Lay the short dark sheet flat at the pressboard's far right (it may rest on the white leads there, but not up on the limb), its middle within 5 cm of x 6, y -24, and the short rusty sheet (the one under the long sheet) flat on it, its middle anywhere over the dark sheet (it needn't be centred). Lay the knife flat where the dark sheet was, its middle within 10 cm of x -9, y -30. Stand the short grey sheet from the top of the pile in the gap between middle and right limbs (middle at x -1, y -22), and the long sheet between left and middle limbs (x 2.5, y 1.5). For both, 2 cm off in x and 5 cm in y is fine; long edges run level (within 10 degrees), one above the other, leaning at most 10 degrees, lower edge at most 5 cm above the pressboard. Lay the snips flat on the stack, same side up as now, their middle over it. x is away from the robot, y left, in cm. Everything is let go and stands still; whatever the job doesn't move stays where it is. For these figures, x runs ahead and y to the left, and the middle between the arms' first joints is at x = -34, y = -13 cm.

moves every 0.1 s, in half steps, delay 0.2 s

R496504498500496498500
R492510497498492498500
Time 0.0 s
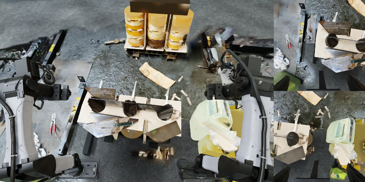C557 R589646343499588547600502500092 L413646345502588547600498500092

R479522490497478494500
R466528486497468490500
R456532483499456488500
R454530483502452486500
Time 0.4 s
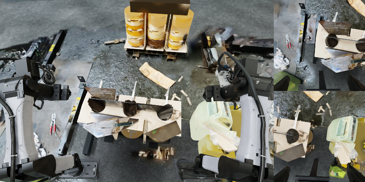C557 R587650342497590543600501505092 L413646345502588547600498500092

R454534481502450486500
R454536481500448486500
R454536481500448486500
R454538481500448486500
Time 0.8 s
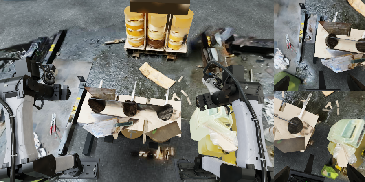C557 R580658339492592538596497529092 L413646345502588547600498500092

R454538481500448486500
R456538481500448486500
R456536483502448486500
R456538483502448486500
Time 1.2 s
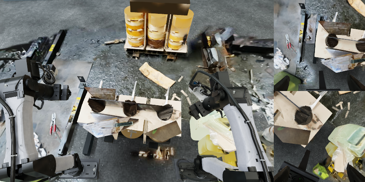C557 R572666335488594531584493554092 L413646345502588547600498500092

R456538483500448486500
R458538482500450486500
R458540482500450486500
R456542483498450486500
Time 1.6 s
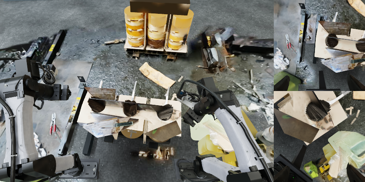C557 R564674331487596524565490576092 L413646345502588547600498500092

R456542483499450488500
R456544485497450488500
R456546485497450486500
R456548485497450486500
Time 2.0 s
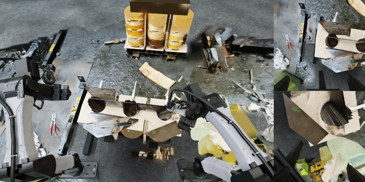C557 R557682327488598518541489591092 L413646345502588547600498500092

R456548485497450486500
R458548482495450487500
R458548484495450489500
R460550486495452489500
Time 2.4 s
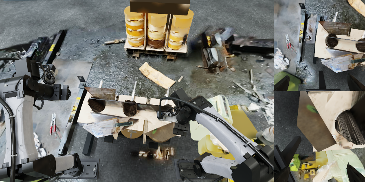C557 R549690324491599511514491599092 L413646345502588547600498500092

R467556492497452488500
R475556495497456490500
R486544498497466492500
R492536501497472494500
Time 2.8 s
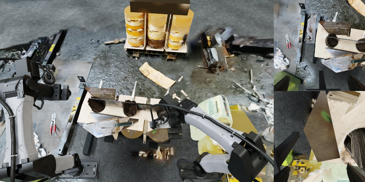C557 R543699322495600505489495599092 L413646345502588547600498500092

R492532505500476496500
R494532505500478496500
R496528502498480496500
R496522502498484496500
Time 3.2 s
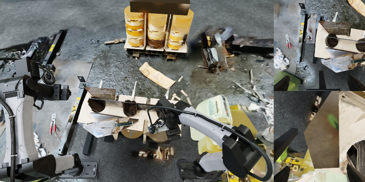C557 R542706322498600503475497597092 L413646345502588547600498500092

R494518503500486498500
R494518503500488498500
R496518502500488498500
R496520502500488498500
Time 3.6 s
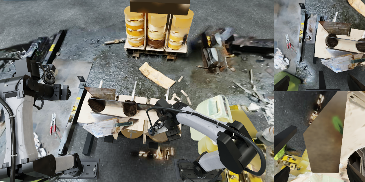C557 R542709322500600501469499595092 L413646345502588547600498500092

R496514502500490500500
R496508502500492500500
R494504503
R494504503
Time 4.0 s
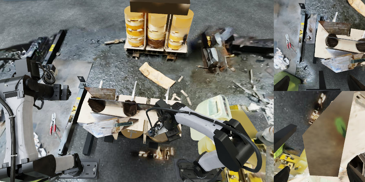C557 R542712322501600500464500593092 L413646345502588547600498500092

R494502503
R494502503
R496502500
hold
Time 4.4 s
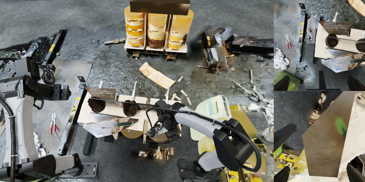C557 R542712323501600500463500593092 L413646345502588547600498500092

hold
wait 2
R494508501498500504500
R488516503499500506500
R482524502495500511500
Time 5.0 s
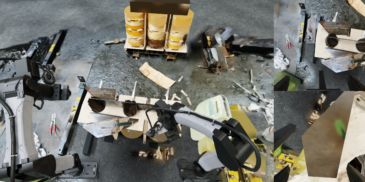C557 R541712323501600501463499593092 L413646345502588547600498500092

R480528498493500513500
R481524496491500513500
R487518493491500511500
R491516495493500509500
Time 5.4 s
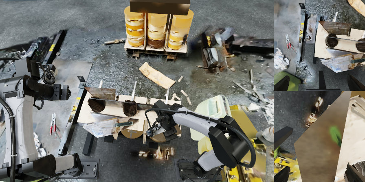C557 R539716324497600502462497592092 L413646345502588547600498500092

R496514496495502507500
R498514496494502505500
R500512498496504502500
R500514498
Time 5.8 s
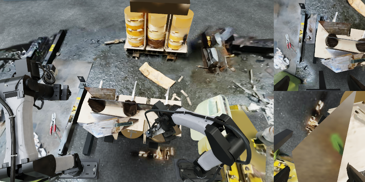C557 R537719324494600500461498592092 L413646345502588547600498500092

R500512498
R502512498
R500508498
R502508498
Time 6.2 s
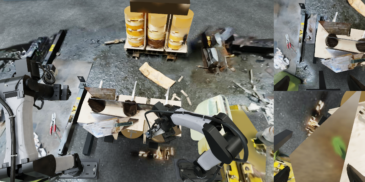C557 R537721324494600500461498592092 L413646345502588547600498500092

R502506496
R502508496
R502508496
R502508496
R502508496
R502506496
R504506496
R502506496
R502506496
R502506496
R504506496
R504506496496502502483
R504506496496502502483
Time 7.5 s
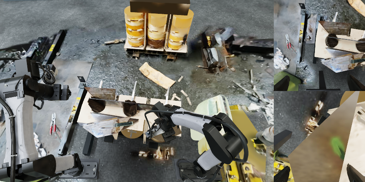C557 R537721324493600500461497592092 L413646345502588547600498500092

R505506489494502501491
R505506489494502499493
R505506489494502499493
R505506489494502501493
